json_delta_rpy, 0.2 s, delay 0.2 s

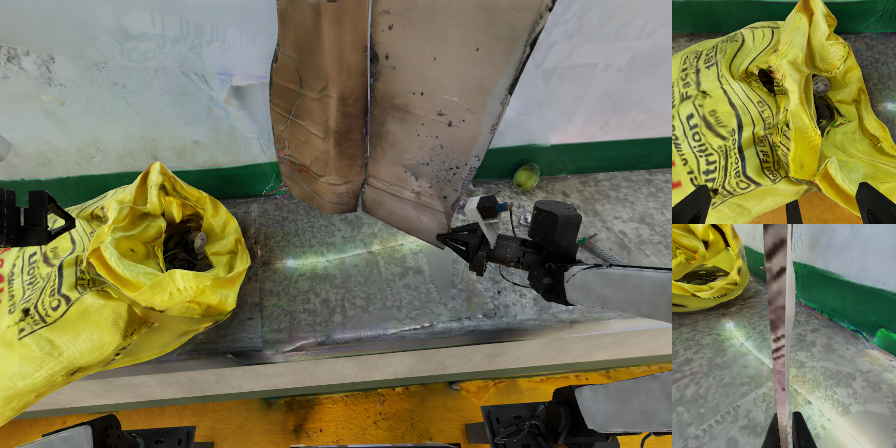R 335 -228 114, 50 82 -30, 83 -54 -11, 8. L 273 401 317, 48 -1 -88, 0 -100 1, 95. Camera 4 -2 692, 54 -2 -84, -6 -100 -2

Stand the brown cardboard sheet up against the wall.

{"right": {"position": {"x": 22.5, "y": -15.4, "z": -12.5}, "rotation": {"roll": 0.8, "pitch": 1.2, "yaw": 2.6}, "grip": 0.00}}
